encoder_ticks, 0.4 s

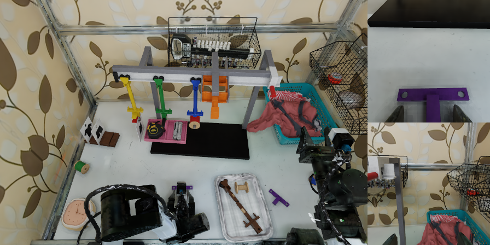R joints -4 24 30 5 0 0, 260 -325 364, 98 -7 18, -7 -100 0, 60. L joints -76 107 28 13 -63 -60, 210 78 17, 90 2 -43, 0 -100 -4, 50. Camera -115 49 881, 62 2 -78, 0 -100 -2
2007,2326,2385,2111,2050,2043,60,1184,3266,2364,2200,1336,1364,50

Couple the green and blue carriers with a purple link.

2007,2326,2385,2111,2050,2043,60,1199,3283,2351,2283,1353,1398,50
